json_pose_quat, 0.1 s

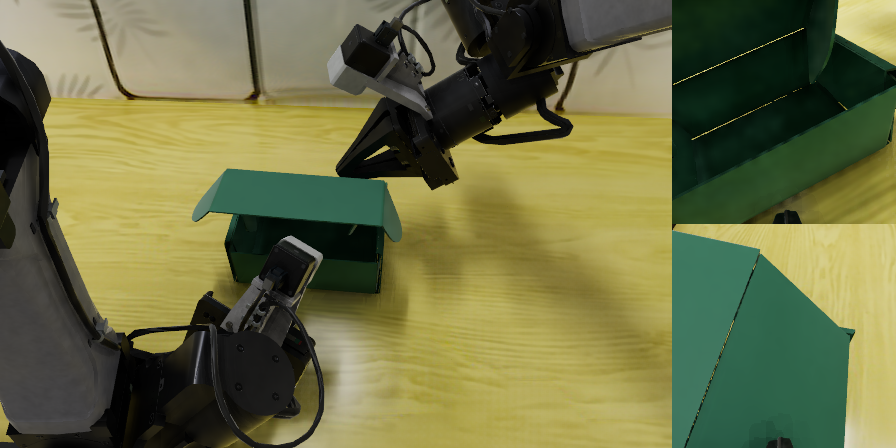R 279 -13 118, -14 83 -55, 99 15 -3, 0. L 182 41 38, 90 -32 -30, -40 -88 -27, 0. Camera -148 -21 514, 67 3 -75, 5 -100 0
{"right": {"position": [0.279, -0.013, 0.118], "rotation": [0.369, -0.579, -0.661, -0.302], "gripper": 0.000}, "left": {"position": [0.182, 0.041, 0.038], "rotation": [0.017, 0.768, -0.247, 0.591], "gripper": 0.000}}

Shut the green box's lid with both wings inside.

{"right": {"position": [0.278, -0.016, 0.107], "rotation": [0.356, -0.589, -0.661, -0.299]}, "left": {"position": [0.179, 0.018, 0.054], "rotation": [0.065, 0.764, -0.232, 0.598]}}
